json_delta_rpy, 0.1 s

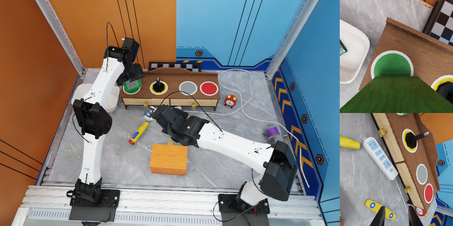R 288 -7 220, 75 15 -65, 64 -39 66, 31. L 507 199 187, 37 11 -92, 40 -91 5, 85. Camera -134 -26 905, 54 4 -84, 4 -100 -2

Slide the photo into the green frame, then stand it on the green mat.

{"right": {"grip": 0.31}, "left": {"grip": 0.46}}
